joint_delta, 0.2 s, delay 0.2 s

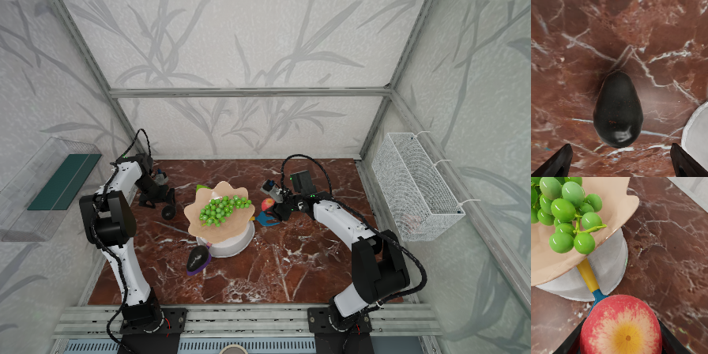R joints 20 89 62 -23 -32 -33, 344 -78 158, 32 69 -65, 91 -42 0, 56. L joints 11 121 103 -73 7 9, 401 358 85, 0 -13 -99, 4 -99 13, 86. Camera -126 -63 886, 64 0 -76, 0 -100 0

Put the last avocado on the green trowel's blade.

R509467448523504510489 L498503450553499525499
